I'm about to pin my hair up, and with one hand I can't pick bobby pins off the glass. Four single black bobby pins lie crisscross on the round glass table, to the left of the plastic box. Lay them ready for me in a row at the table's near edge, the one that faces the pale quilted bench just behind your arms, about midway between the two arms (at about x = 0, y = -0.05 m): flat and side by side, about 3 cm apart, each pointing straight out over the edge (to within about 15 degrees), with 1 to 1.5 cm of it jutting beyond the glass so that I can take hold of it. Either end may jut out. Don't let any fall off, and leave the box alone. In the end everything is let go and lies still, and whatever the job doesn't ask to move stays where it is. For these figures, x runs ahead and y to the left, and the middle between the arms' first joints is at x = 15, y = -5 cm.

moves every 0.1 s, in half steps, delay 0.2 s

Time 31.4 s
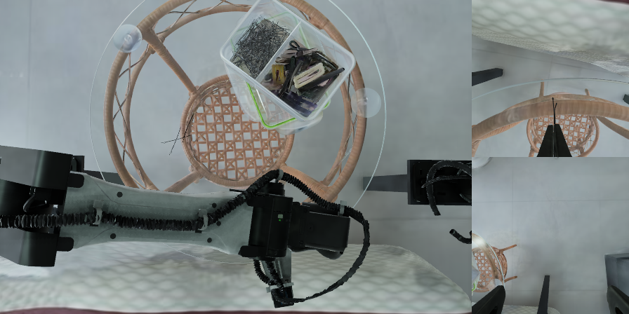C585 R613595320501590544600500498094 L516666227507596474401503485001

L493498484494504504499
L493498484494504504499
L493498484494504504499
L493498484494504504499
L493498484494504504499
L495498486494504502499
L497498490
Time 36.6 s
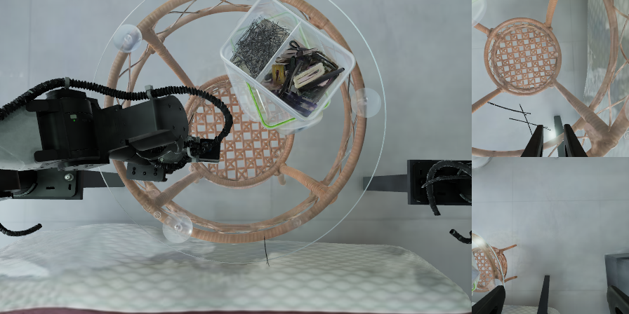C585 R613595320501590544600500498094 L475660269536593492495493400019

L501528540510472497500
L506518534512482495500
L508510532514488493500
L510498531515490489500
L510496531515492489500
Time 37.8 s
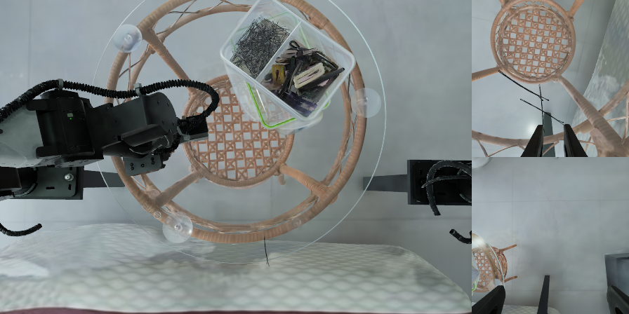C585 R613595320501590544600500498094 L470666273534594498518492402019

L507496524511494491500
L507494524511496491500
L507494522511496491500
L507494522511496491500
L507494522511496491500
L507494522511496491500
L507494522511496491500
L507494520509496491500
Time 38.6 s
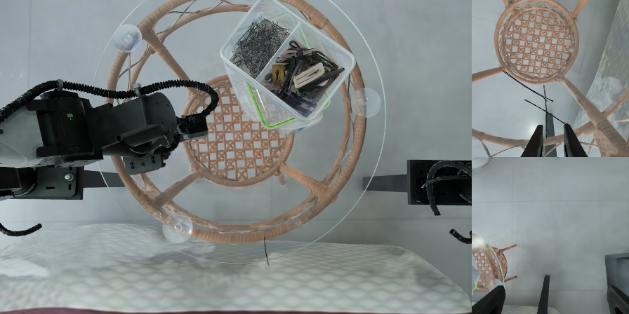C585 R613595320501590544600500498094 L470666274534594500519494402019

L509490513507498492500
L509490509504498494500
L506492504
L504494504
L504494502
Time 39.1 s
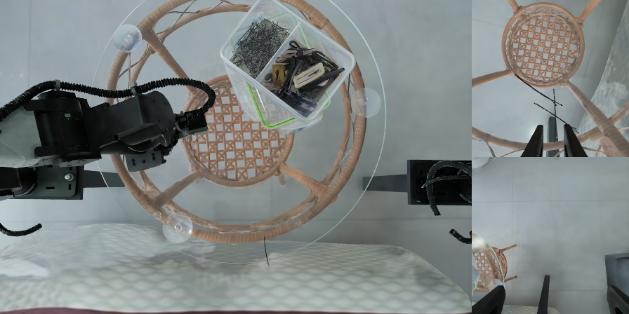C585 R613595320501590544600500498094 L471666276536593504520497402019

L504494502
L504494502
L504494502
L504494502
L504494502
L502496502
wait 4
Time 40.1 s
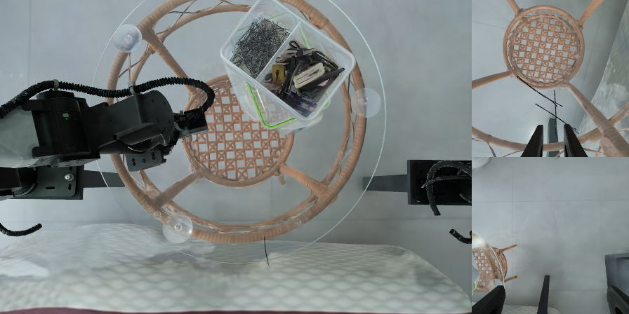C585 R613595320501590544600500498094 L471665276537593505520497402019

L498506500500500502500
L494512498500500506500
L492518499499500508500
L492522497499502508500
L488528495497502510500
L488530495497502512500
L488526495497502512500
L490522497497502510500
L492516497499502508500
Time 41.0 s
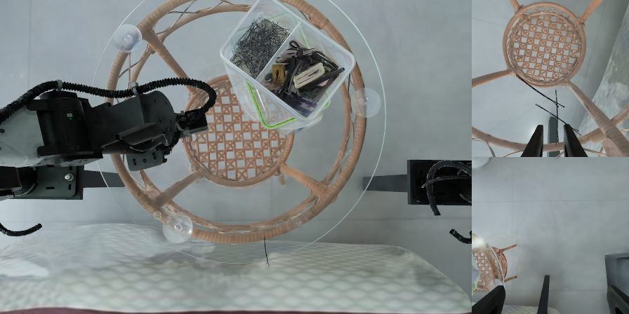C585 R613595320501590544600500498094 L471667277535593505521497402019

L494514496498502506500
L494512496498502506500
L494514496498502506500
L494514496498502506500
L494514496498502506500
L494514496498502506500
L494514496498502506500
L494510496498502506500
L496506496
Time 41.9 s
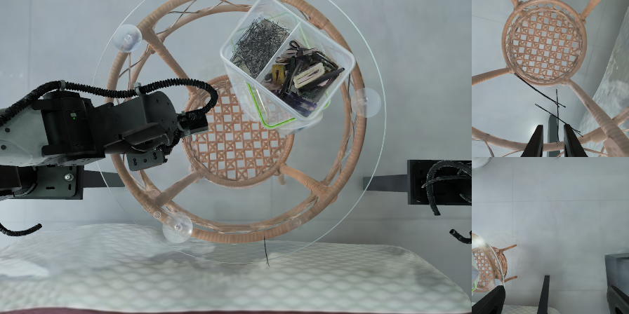C585 R613595320501590544600500498094 L470669277534594505521497402019

L496506496
L496506496
L496506496
L496506496
L496506496
L496506496
L496506496
L496506496
L496506496
L496506496498500504480
L496506496498500504480
L496506494498502504493
L496506492
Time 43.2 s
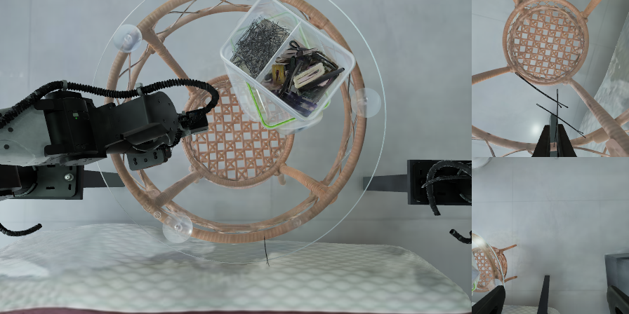C585 R613595320501590544600500498094 L470669277533594506521498402004

L504488494498502496500
L510472495499502488500
L516456497501502482500
L520442499502502476499
L518444497503502478500
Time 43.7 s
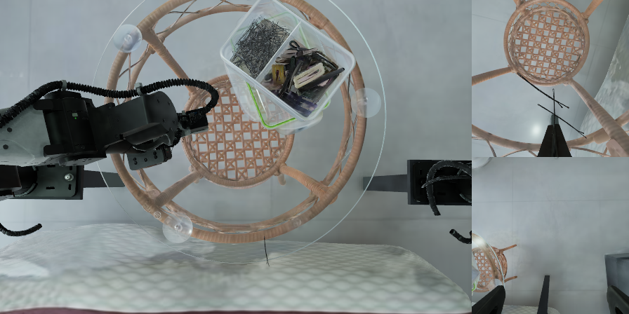C585 R613595320501590544600500498094 L470668277535594506521499402001

L514450497503502480499
L508468496499502488500
L504480494499502492500
L495510490496502504499
L489530491493502512500
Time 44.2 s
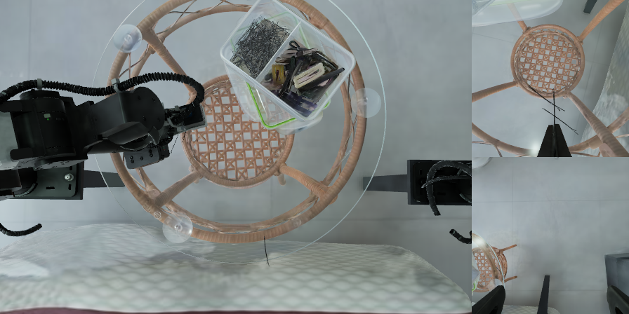C585 R613595320501590544600500498094 L473659278546589509521499402001

L489530491493502512500
L491522491495502508500
L498504492
L498500492
L499500492
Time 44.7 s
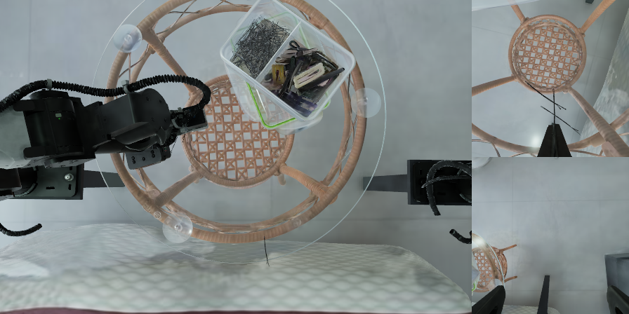C585 R613595320501590544600500498094 L472663278541591508521499402001

L498500492
L499500492
L499500492
L499500492
L499500492
L499500492
L499500492
L498500494
L498500494
L500500496
L500498496
L500498496
L502498496
L502498496
L502498496
L500498496
L504484496500502494499
L508472498501502490499
L523464489503514490499
L535460480506528494499
L563470452508564507499
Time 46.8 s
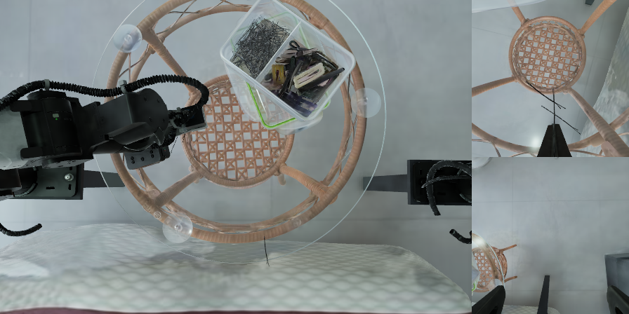C585 R613595320501590544600500498094 L472662278542590508521499402001

L594474426511598517499
L612486393514630525499
L608494373516648527499
L593496352515658521499
L580498341513664515499
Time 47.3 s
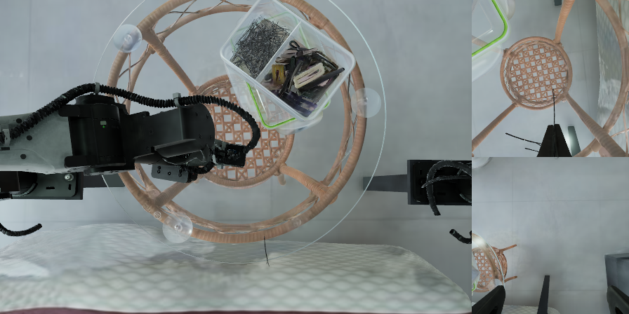C585 R613595320501590544600500498094 L490658266538592495475505403001

L554508340507658512499
L536516345505650510499
L505528381501618514499
L487534413499590516499
L471534454497556520499
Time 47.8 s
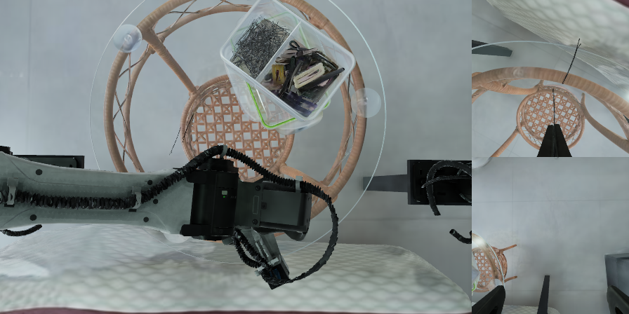C585 R613595320501590544600500498094 L511659233520595476407511464001

L469532478497532520499
L471520490497518516499
L477510491497512514499
L481504491497508512499
L481504491497506512499
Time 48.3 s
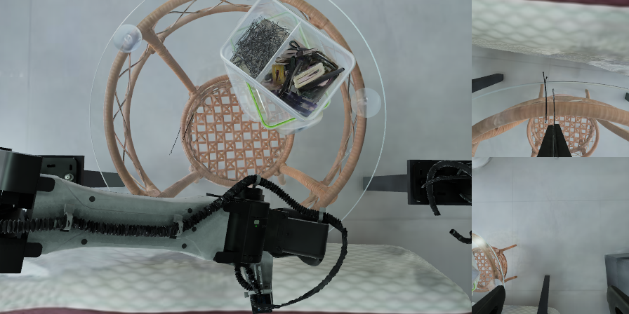C585 R613595320501590544600500498094 L510665225508596473401506492001

L483504491497506510499
L483504491497506510499
L483504491497506510499
L484504493497504510499
L484504493497504512499
L486504493497504510499
L488504493497504510499
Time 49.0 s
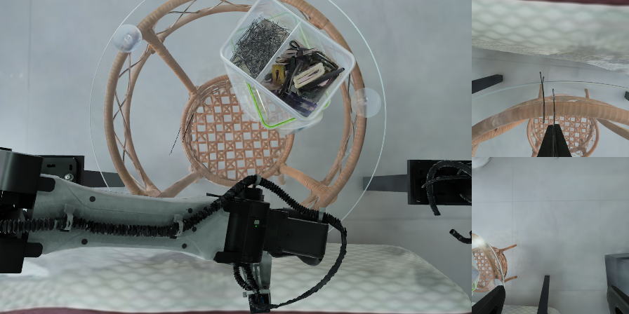C585 R613595320501590544600500498094 L509665225507596473400506493001

L488502495497504508499
L490502495497504508499
L490502495497502508499
L490502493497502508499
L490502495497502508499
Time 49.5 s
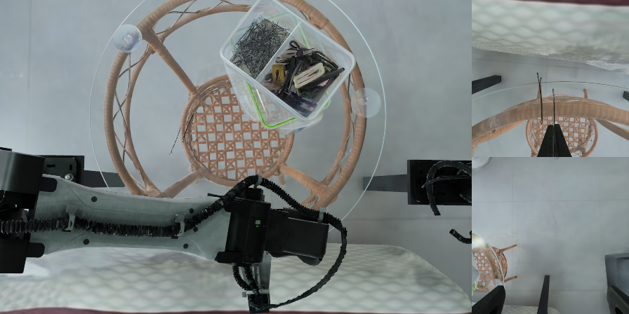C585 R613595320501590544600500498094 L509665225506596473400505494001

L490502495497502508499
L490502495497502508499
L490502493497502508499
L490502493497502508499
L490502495498502506499
L492502497498502506499
L494500496
L494500498
L494500496
L492502497
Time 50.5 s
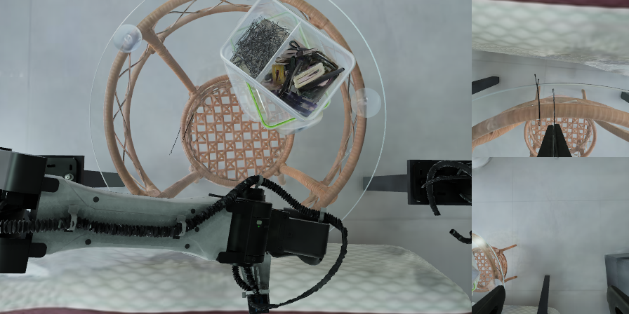C585 R613595320501590544600500498094 L509665225505596472400503494001

L492502497
L494502496
L492502497
L492502497
L492502497
L492504493494502506499
L487508487493502508499
L487512483491504509499
L487512481489504511499
L489510485491502509499
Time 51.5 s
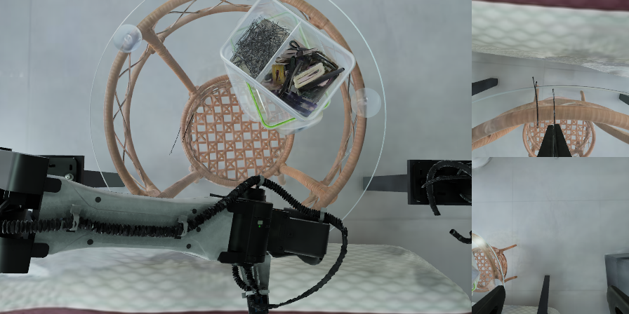C585 R613595320501590544600500498094 L508666224503595470400502494001

L489508487491502509499
L493502490494502506499
L494502492494502504499
L494502494
L494500496
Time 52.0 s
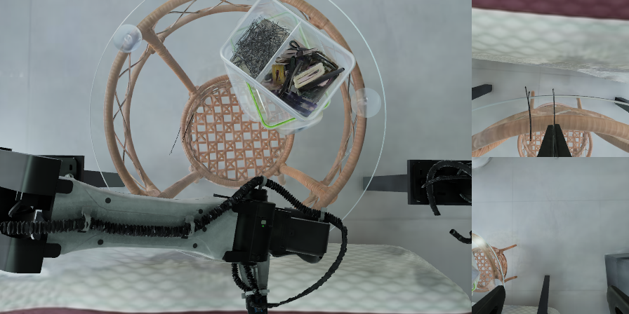C585 R613595320501590544600500498094 L507667222500594466400498495001

L494502496
L494502498
L494502498
L494502498
L494502496
L494502496
L494502496
L494502498
L494502498
L494502498
L494502498
L494502498500500504514
L494502500500500504513
L496502500500500502510
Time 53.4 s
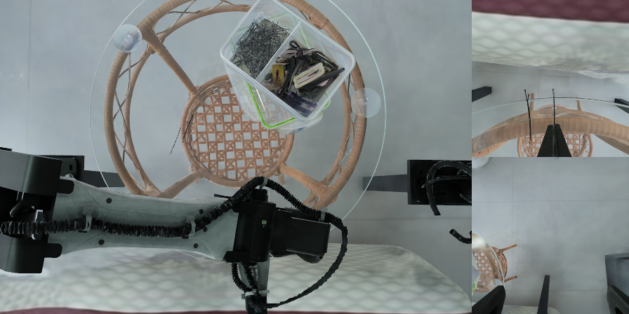C585 R613595320501590544600500498094 L507667222500594465400498495002

hold
hold
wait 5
L506468498499500492507
L514436497497500484507
L514426503499492482500
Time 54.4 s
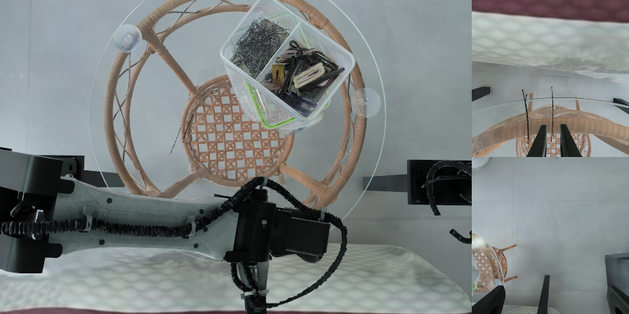C585 R613595320501590544600500498094 L507667222499594465400497495014

L515414511499482482500
L504424528503456490500
L493448547508434501500
L477472576511398511500
L474484600515370515500
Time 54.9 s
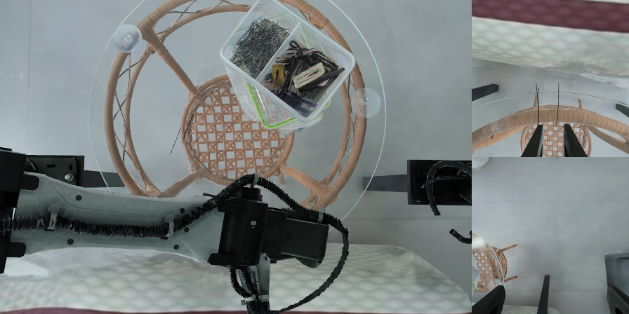C585 R613595320501590544600500498094 L507659222506593464401501488019

L471482618517344511500
L480474624518330503500
L480472626515322491500
L478474626515316485500
L472476626512314475500
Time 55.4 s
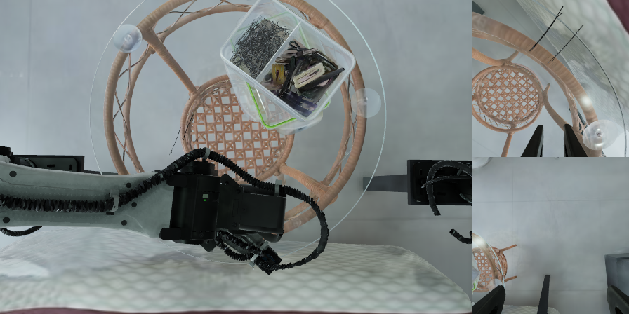C585 R613595320501590544600500498094 L497660239510597479438489422019

L472474626512312469500
L468474624509316459500
L467472620509320451500
L471480608511342451500
L476488596511362455500
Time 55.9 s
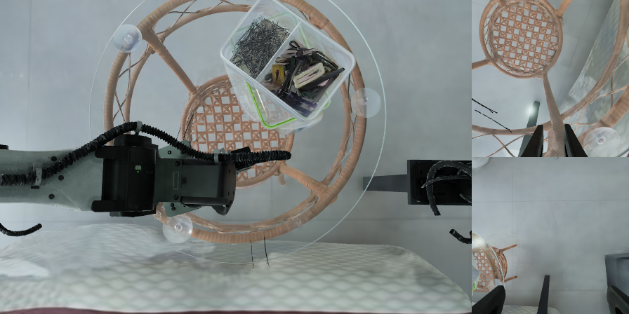C585 R613595320501590544600500498094 L482660261521598504537496407019

L487504577514396467500
L490518563517422479500
L497522548517448489500
L499528540516466497500
L502518536516478495500
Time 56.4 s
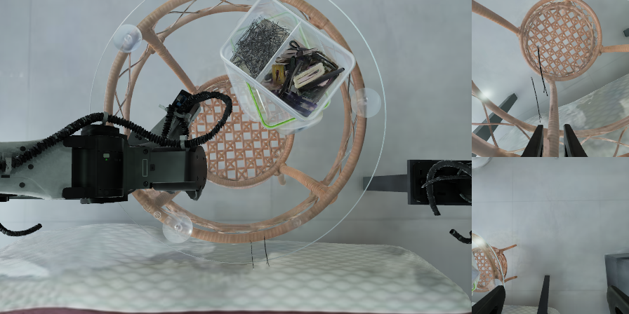C585 R613595320501590544600500498094 L471663271521596521586493449019

L506504534515484491500
L510494533517488489500
L510492533517488489500
L508492534517488489500
L508492532515488489500
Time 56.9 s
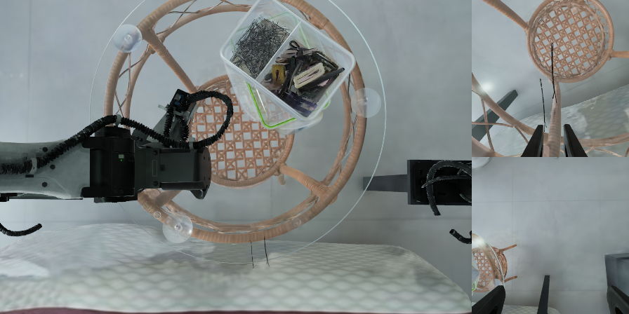C585 R613595320501590544600500498094 L470667271516596522589495455019

L508492532515490489500
L508492532515490489500
L508492532515490489500
L508492532515490491500
L508492532515490491500
L508492532515490491500
L508492532515490491500
L508492532515490491500
L508492528515492491500
L505494520512494493500
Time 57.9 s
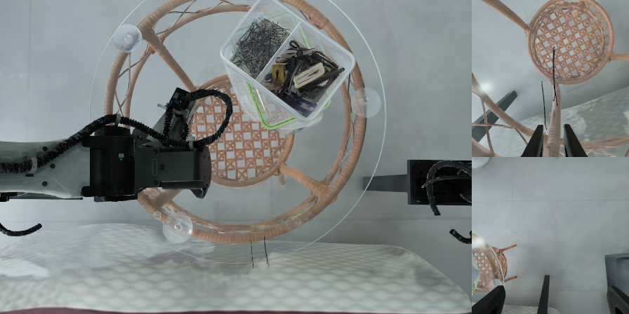C585 R613595320501590544600500498094 L470667272517596524590495457019

L505494514508496494500
L505494510506498496500
L502494508506498496500
L501494508506498498500
L500494506
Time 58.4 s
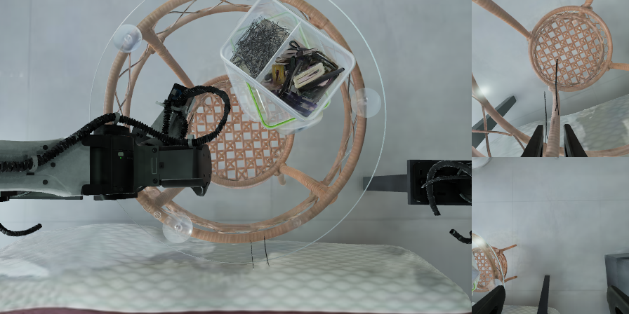C585 R613595320501590544600500498094 L470666274518594528591495459019

L500494506
L500494506
L500496504
L502494504
L502494504
L500494504
L502496504
L502496504
L502494504
L498502504502500500500
L496508504502500502500
L494512502502500506500
L492516502502500508500
L492518502502500508500
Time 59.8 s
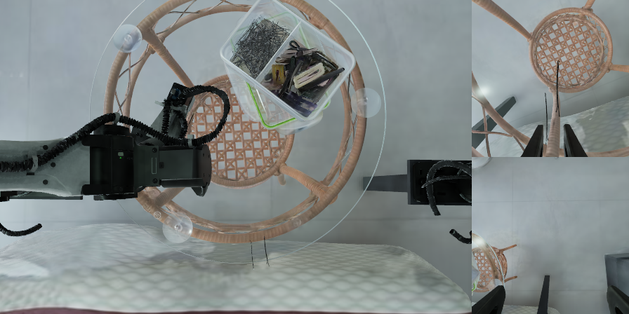C585 R613595320501590544600500498094 L470667275518594529591495460019

L492514502502500506500
L496508502
L498506502
L498506502
L498506502
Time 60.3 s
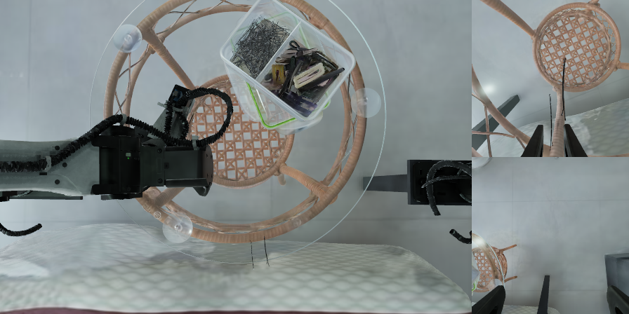C585 R613595320501590544600500498094 L469669275514595529591498460019

L496506502
L498504502
L498506502
L498506502
L496506502
L498504502
L498506502
L498506502
L498504502
L496506502502500502480
L496506502502500502480
L496506502502500504493
L496506502
L504488502502500496500
L510472501501500488500
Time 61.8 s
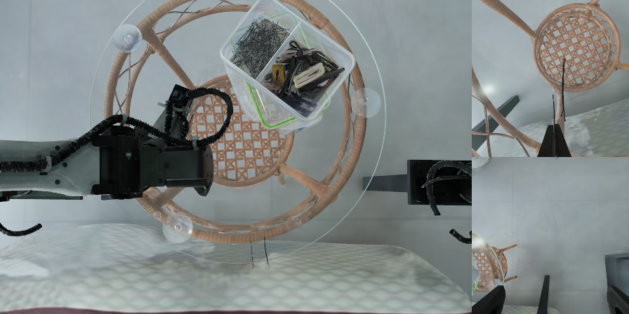C585 R613595320501590544600500498094 L469669275515595529591498460001

L516456501501500482500
L520442503502500476500
L520440501502500474500
L516446501503500478500
L510464501501500486500
L506478502501500492500
L496504502502500502500
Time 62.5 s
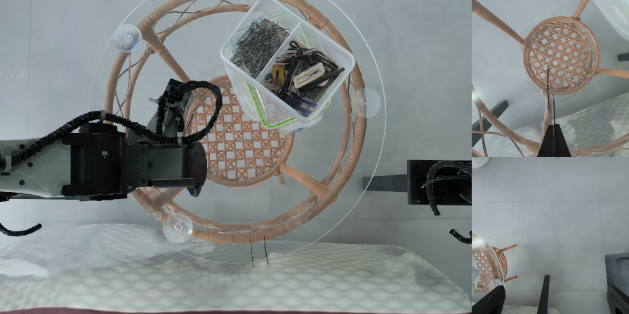C585 R613595320501590544600500498094 L472661275526592529591487460001

L490524501501500510500
L490524501501500510500
L492520501501500508500
L496506502
hold
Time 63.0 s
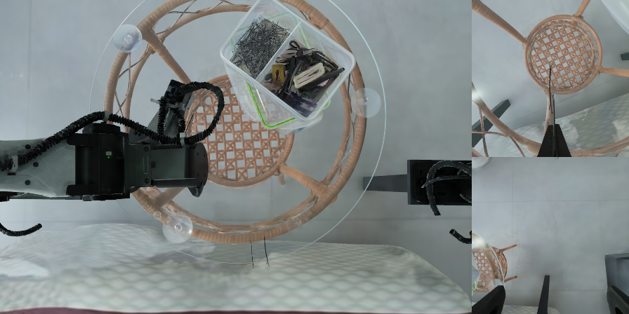C585 R613595320501590544600500498094 L472663275523593529591490460001

hold
L506488498502508498500
L514476493502516496500
L527468480502536498500
L540458469502556500500
L555458448501588508500
L566462432501612516500
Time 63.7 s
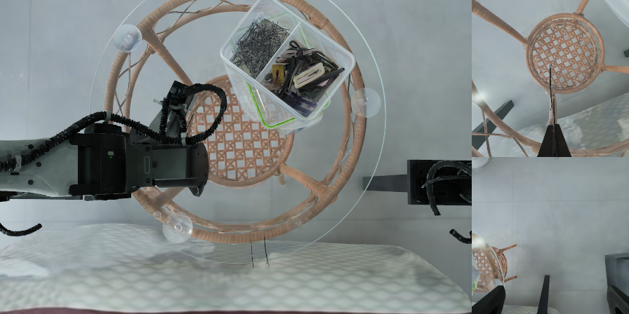C585 R613595320501590544600500498094 L472663275523593529588492454001

L565474414502636524500
L556492402504652532500
L548498397504662530500
L545494391502668526500
L541492387501672518500
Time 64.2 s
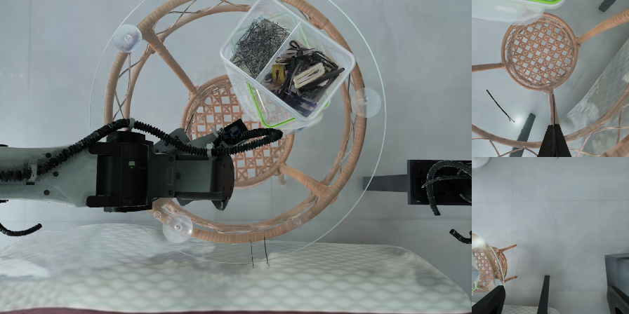C585 R613595320501590544600500498094 L487659265528595514542501409001

L539490385499674512500
L533492382496674506500
L529490380494674502500
L523490382492666497500
L515490387490658493500
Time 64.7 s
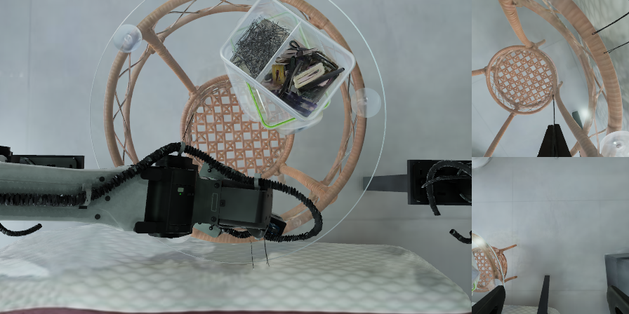C585 R613595320501590544600500498094 L499660246521598493448505415001

L506496401488636493500
L498502412486616495500
L490512431486588501500
L484520441486566507500
L481520455489544511500
